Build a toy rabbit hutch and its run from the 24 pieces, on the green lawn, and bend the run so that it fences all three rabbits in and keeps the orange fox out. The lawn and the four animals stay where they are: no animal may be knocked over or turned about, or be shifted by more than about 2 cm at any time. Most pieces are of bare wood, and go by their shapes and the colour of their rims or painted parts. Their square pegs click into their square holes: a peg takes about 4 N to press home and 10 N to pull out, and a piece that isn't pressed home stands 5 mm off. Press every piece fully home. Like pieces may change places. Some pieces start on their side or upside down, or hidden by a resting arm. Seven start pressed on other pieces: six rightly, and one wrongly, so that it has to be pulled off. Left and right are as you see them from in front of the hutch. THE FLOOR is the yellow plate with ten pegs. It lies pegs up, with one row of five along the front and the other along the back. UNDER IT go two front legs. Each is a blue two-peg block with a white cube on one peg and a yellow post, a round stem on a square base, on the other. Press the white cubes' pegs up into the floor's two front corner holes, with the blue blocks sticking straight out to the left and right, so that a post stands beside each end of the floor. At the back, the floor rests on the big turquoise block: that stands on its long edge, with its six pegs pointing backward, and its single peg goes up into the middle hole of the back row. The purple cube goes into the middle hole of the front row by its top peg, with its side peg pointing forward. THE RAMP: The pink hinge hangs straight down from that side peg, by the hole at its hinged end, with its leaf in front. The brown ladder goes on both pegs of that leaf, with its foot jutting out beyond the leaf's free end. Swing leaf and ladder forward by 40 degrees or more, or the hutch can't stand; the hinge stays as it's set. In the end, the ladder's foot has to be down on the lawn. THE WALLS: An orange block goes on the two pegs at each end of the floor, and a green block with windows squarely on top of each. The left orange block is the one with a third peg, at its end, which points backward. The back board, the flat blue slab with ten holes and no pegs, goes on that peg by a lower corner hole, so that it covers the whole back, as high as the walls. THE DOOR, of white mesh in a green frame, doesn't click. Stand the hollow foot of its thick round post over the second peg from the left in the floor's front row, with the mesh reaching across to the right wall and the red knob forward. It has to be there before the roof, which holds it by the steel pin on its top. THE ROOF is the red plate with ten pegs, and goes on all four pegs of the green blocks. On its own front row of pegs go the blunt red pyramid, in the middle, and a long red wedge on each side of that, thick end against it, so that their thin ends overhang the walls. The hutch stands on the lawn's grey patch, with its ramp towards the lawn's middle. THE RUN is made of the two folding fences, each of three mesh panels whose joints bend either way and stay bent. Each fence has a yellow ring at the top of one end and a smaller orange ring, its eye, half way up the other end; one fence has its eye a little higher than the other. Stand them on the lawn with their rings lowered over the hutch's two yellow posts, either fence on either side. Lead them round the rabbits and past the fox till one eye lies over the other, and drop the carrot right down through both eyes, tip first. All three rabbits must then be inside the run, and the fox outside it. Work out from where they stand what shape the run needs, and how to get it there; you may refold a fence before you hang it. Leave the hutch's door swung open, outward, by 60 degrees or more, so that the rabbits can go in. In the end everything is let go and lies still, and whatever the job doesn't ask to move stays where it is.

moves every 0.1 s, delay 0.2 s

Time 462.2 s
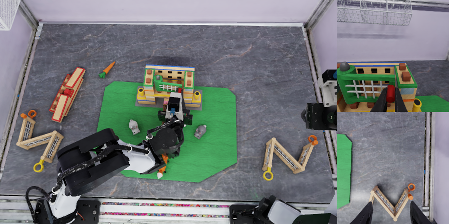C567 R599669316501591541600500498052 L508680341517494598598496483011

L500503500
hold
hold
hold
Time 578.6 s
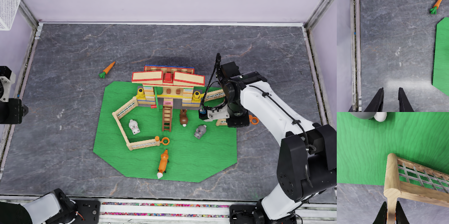C567 R555704325517599501499499600011 L393670320502591541600499497022

R500499500500500500493
R500499500500500499493
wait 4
R502499495501514500493
R504498491501528500493
R504498486502539501493
R502498483502544501493
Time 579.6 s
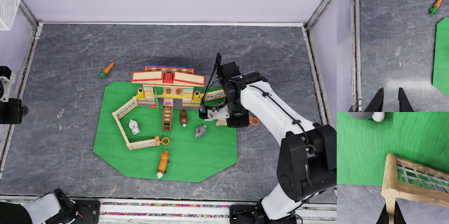C567 R555704324517599499508499600008 L393670320502591541600499497022

R500498481502546501493
R498497481502546500493
R496497482502546499493
R495497482502546499493
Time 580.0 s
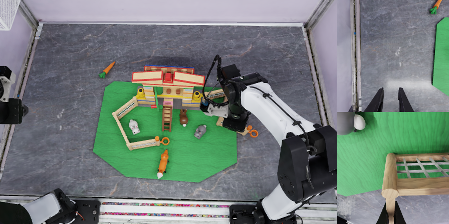C567 R554704319513599493548500588008 L393670320502591541600499497022

R494497482501547499493
R492497482501547499493
R490497481500547499493
R486497479500548501493
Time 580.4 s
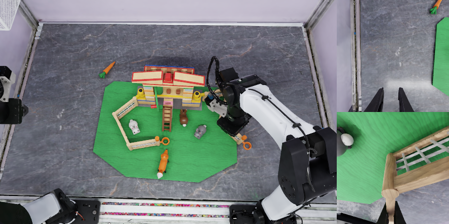C567 R552704315511599489580498560008 L393670320502591541600499497022

R479497478499548503493
R472498477499548506493
R466500479498548509493
R469500483499548508493
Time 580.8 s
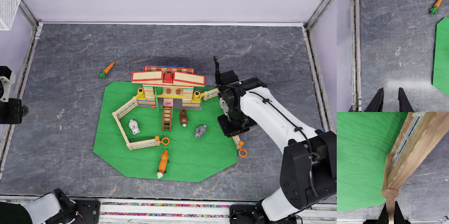C567 R551703312511599487598492520008 L393670320502591541600499497022

R472500489499548506493
R474500492500548505493
R476500493501547504493
R479500492501547503493
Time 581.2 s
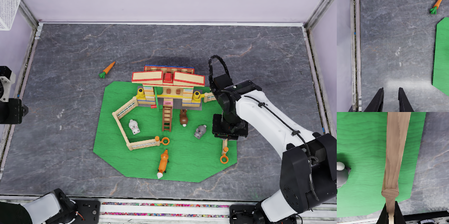C567 R543703308500599484597496476008 L393670320502591541600499497022

R481500489501547503493
R483500488502548503493
R484500487501548503493
R485500487501548503493
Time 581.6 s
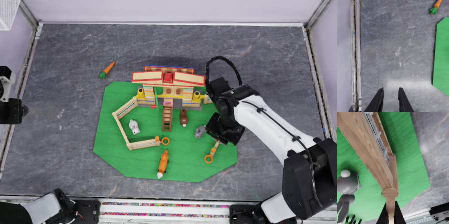C567 R538703306493599487578497437008 L393670320502591541600499497022

R484500490501545503493
R485500490501543503493
R485500492501535503493
R486499493502528502493
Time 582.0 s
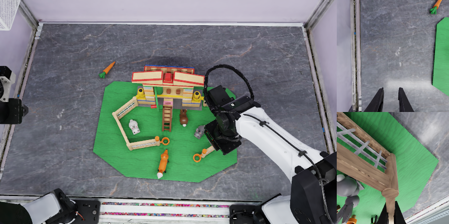C567 R535703302488599492549499413008 L393670320502591541600499497022

R489499497502518502493
R494499499502511501493
R498499500502506501493
R499499500502503501493
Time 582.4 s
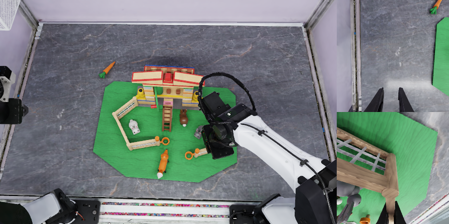C567 R530703300485599496524500403008 L393670320502591541600499497022

hold
hold
hold
hold
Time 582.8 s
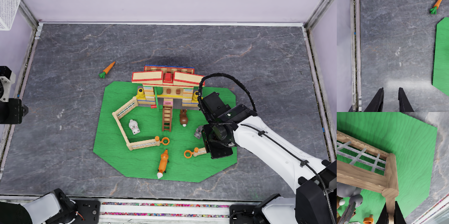C567 R530704300484599497521500402008 L393670320502591541600499497022

hold
hold
hold
hold
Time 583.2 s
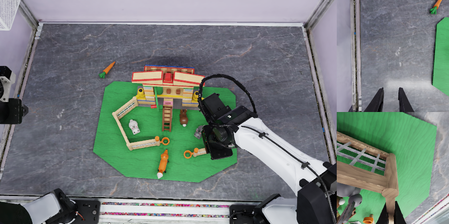C567 R530704300484599497521501402008 L393670320502591541600499497022

R500500501
R500502501
R500502501500500500515
R500502501500500500515
R500502501500500500512
R500502501
hold
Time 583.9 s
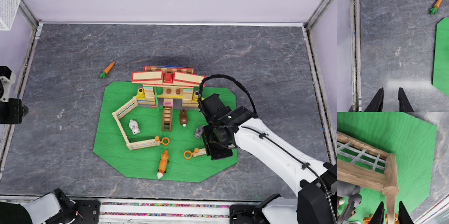C567 R530704300483599497521501402021 L393670320502591541600499497022

hold
R505490496498500498500
R509479491495500496500
R507468495498496498500
R502459503502493500500
R500464504507471501500
R501472501509451500500
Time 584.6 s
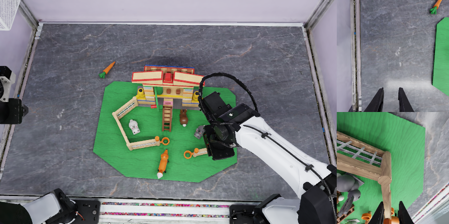C567 R531699299484599495523499403021 L393670320502591541600499497022

R502481499510433499500
R500484498511422498500
R498485499512419498505
R497487500511418498505
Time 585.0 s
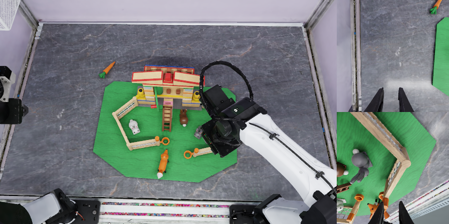C567 R530691300485599498568509428021 L393670320502591541600499497022

R498489500510419497505
R498491501509420497500
R498493501509420497500
R497494501508420497500
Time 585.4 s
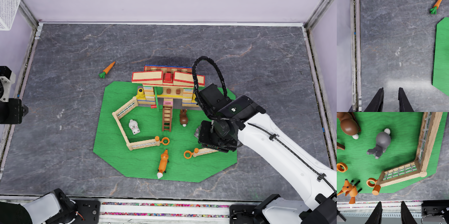C567 R529688299488599498599512488027 L393670320502591541600499497022

R497495501507420497500
R495495502507420497500
R495497502506423497505
R495498502505425497505
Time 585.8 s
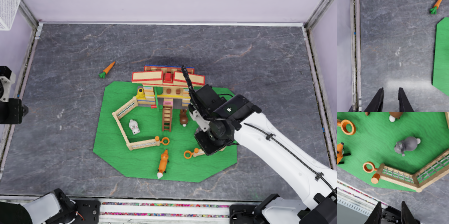C567 R529687299493600499574506567028 L393670320502591541600499497022

R495500502504432497505
R495501502503438497500
R494503502502450497500
R494506502501460498500
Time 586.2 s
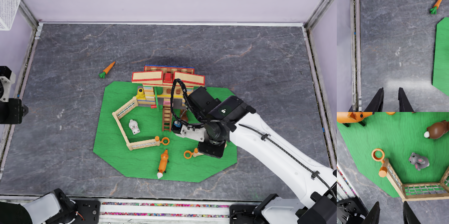C567 R529687299497600500523500597034 L393670320502591541600499497022

R494513502501473499500
R495519503500482500500
R496518501499489500500
R496511502499494500500
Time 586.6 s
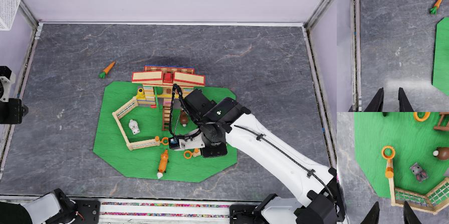C567 R528689299500600502486498599034 L393670320502591541600499497022

R495505502500496501500
R496503501
R497503500
R498503499
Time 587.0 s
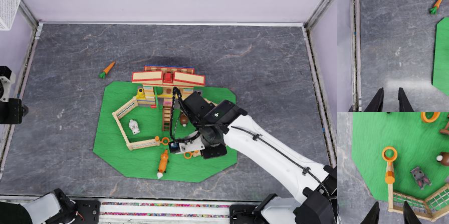C567 R528692299500600503480498598034 L393670320502591541600499497022

R498503499
R498503498
R498502498
R499501498
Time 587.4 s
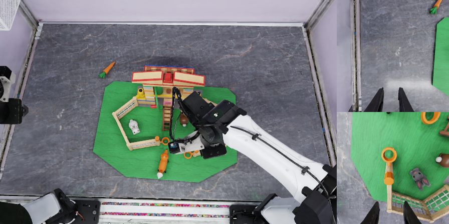C567 R528692300500600502478498598034 L393670320502591541600499497022

hold
hold
hold
hold
hold
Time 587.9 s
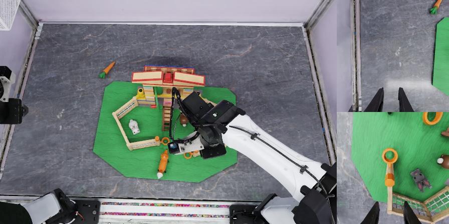C567 R527693299500600502478498598034 L393670320502591541600499497022

hold
R497506501
R494512502501501502500
R495522501
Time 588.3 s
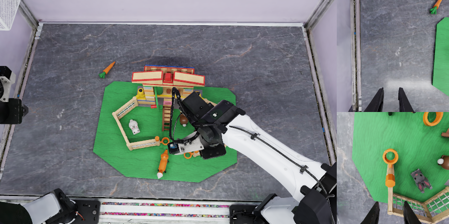C567 R527693299500600501478499598034 L393670320502591541600499497022

R496528500500501501500
R497525501
R497520502501501500500
R496510503
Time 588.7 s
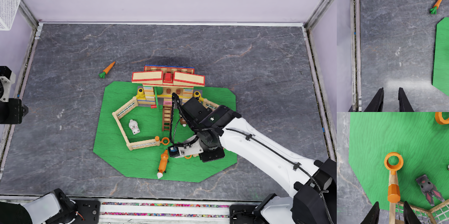C567 R528701298501600499478501597034 L393670320502591541600499497022

R496504504
R497500503
R498500502
hold
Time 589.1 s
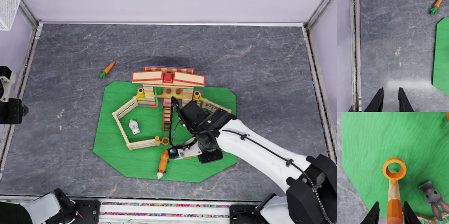C567 R527704298500600500477500597034 L393670320502591541600499497022

hold
hold
R500500501500501500465
R500500501500501500465
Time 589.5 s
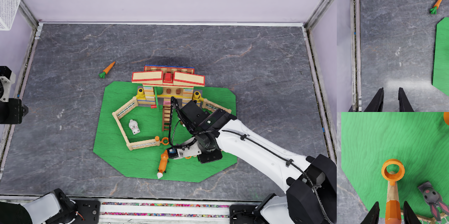C567 R526704298500600501478499598034 L393670320502591541600499497022

R500500501500500500486
R501500501500500500493
R501500501500500500493
R501500501500500500493
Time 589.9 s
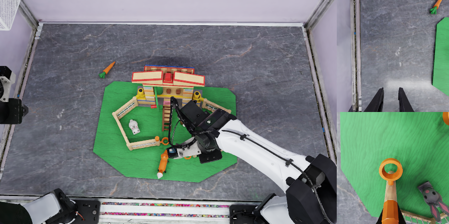C567 R526704298500600501478499598008 L393670320502591541600499497022

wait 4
R495499502500512500493
R489499503500525500493
R484498505499531500493
R480498506500533500493
R477498508500530501493
R476498508501527501493
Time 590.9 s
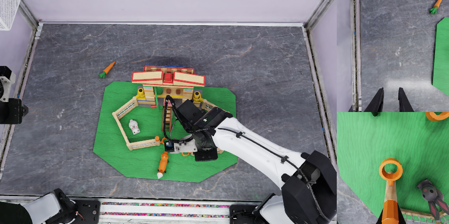C567 R523704299501600500500500600008 L393670320502591541600499497022

R476497508501521501493
R475497507501516501493
R481498506501511501493
R488498504501507502493
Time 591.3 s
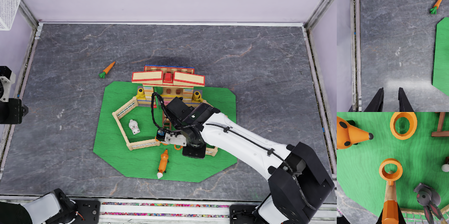C567 R517704301502600499521501598008 L393670320502591541600499497022

R493498503501504502493
R494498503501502502493
R494498503
R494498503
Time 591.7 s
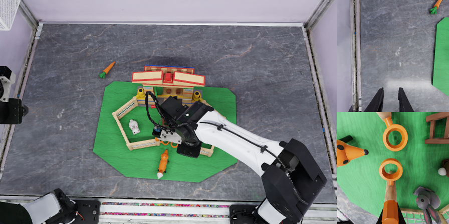C567 R516704302502600499526501597008 L393670320502591541600499497022

R494498503
R495498502
R496498502
R497498501
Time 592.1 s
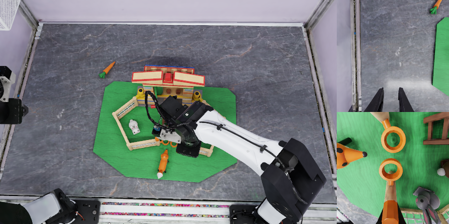C567 R515704302501600499528501596008 L393670320502591541600499497022

R499498500
hold
hold
hold
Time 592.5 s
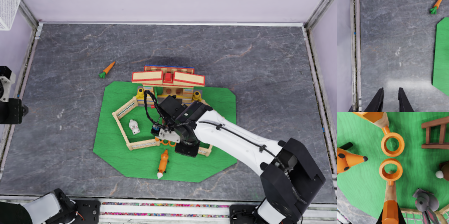C567 R514704302500600499527501596008 L393670320502591541600499497022

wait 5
R496498501501501500493
R492497502501503500493
R488497503501504499493
R487500504500505499493
R489503503499505498492
R490504502499505498493
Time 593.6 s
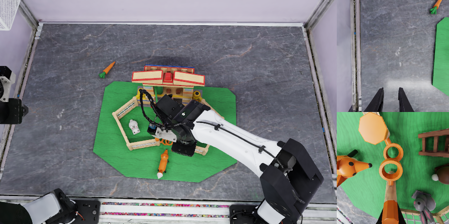C567 R510701303498600501528500596008 L393670320502591541600499497022

R495504501499504497493
R499505500499503498492
R503505500499502498492
R504505500499502498493
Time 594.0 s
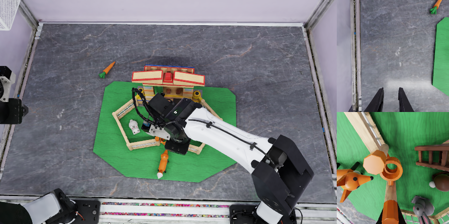C567 R506701304498600501531500595008 L393670320502591541600499497022

R504505500499502497493
R504505499499502498492
R504505500
R504503499
R503503499
